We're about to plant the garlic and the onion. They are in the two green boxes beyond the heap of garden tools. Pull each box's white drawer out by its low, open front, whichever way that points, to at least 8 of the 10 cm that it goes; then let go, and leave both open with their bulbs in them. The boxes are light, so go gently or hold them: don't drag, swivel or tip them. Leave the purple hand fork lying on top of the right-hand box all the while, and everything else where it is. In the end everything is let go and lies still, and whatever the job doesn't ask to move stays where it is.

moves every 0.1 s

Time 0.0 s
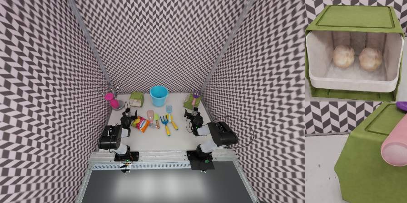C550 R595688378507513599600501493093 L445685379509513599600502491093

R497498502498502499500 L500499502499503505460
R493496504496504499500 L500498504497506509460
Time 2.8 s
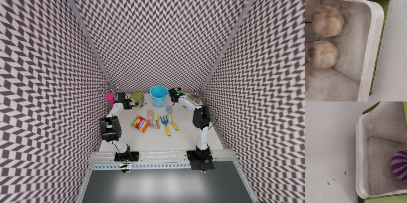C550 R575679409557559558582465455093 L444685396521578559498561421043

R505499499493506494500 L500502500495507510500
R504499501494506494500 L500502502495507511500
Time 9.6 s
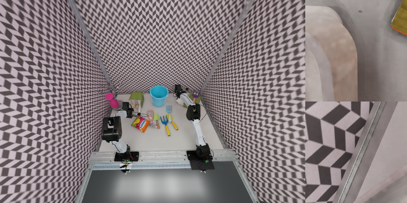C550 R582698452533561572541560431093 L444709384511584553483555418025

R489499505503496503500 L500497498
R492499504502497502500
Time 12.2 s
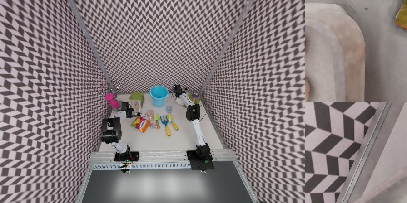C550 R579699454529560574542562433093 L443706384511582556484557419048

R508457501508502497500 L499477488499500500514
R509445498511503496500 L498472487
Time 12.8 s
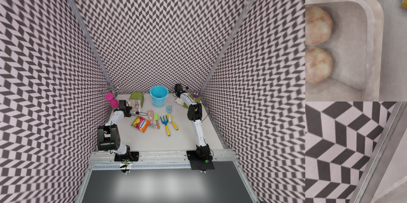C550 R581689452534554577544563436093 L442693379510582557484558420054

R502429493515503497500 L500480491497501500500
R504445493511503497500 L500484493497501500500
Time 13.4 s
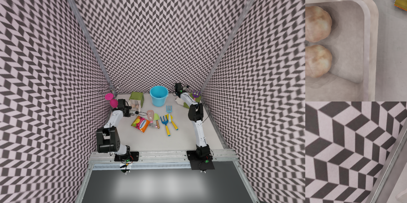C550 R581683451536549579545565439093 L442690377511583555484556418054

R504460498508501500500 L500496502
R503462498507501500500 L500496502
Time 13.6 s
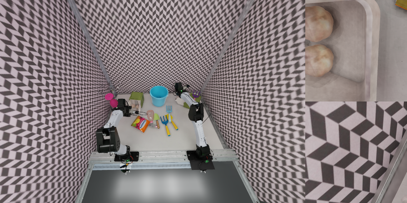C550 R581679450536547580545567441093 L442688377511583555484556419054

R502470498506501500500
R502485499503501500500
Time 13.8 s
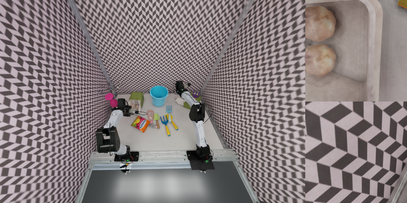C550 R581673450537544582545569443093 L442688377511583555484556419054

hold
R499508501
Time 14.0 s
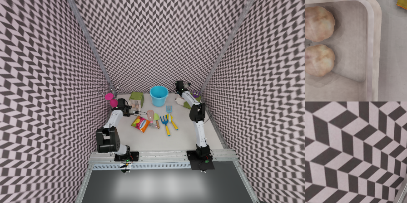C550 R582671450537542583544570444093 L442688377511583555484556419054

R499509501
R499509501
R499509501
R499508501
R499508501
R499508501
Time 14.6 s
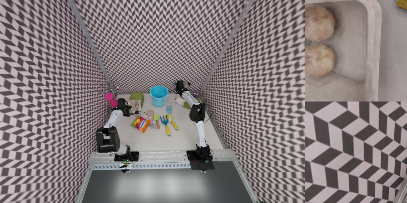C550 R582670450537542583544570444093 L442688377511583554484556418054

R499509501
R499510501
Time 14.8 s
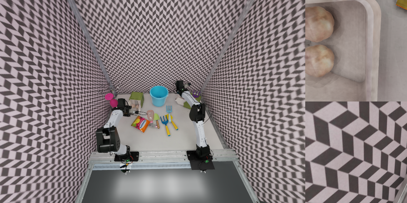C550 R582671450537543582544570444093 L442688377511583554484555418054

R499508501
R500504500
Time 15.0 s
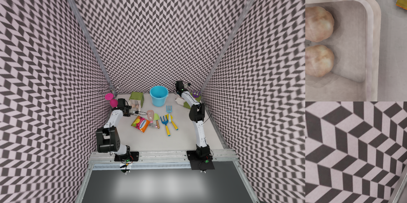C550 R582673450537544582544569443093 L442688377511583554484555418054

hold
R499497500
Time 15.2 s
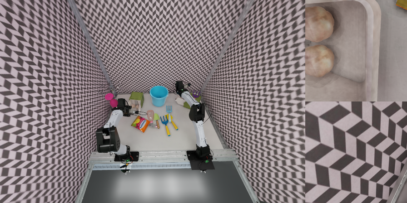C550 R582674450537544581545569442093 L442688377511583554484555418054

R499497500
R500497500
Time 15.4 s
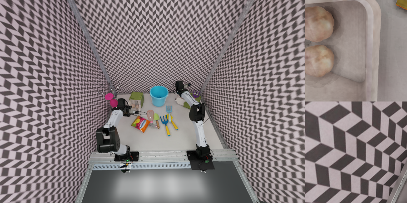C550 R582674450537544582545569442093 L442688377511583554484555418054

R500497500
R500497500
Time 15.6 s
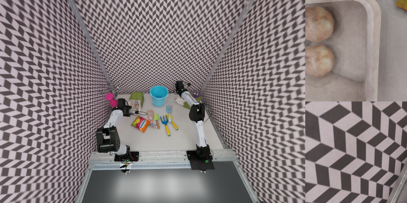C550 R582674450537544582545569442093 L442688377511583554484555418054

R500498500
R500497500
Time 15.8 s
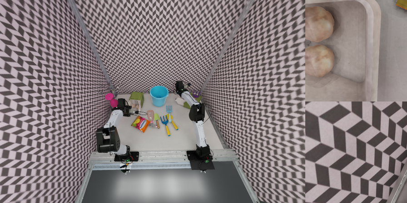C550 R582674450537544582545569442093 L442688377511583554484555418054

R500498500
R500497500
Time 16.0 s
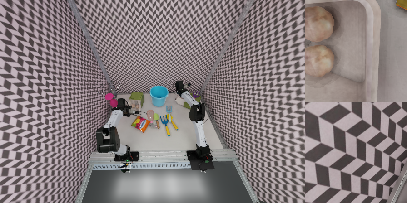C550 R582674450537544582545569442093 L442688377511583554484555418054

R500498500
R500498500
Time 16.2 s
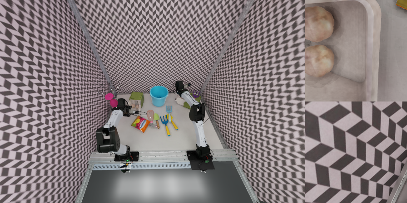C550 R582674450537544582545569442093 L442688377511583554484555418054

R500498500
done
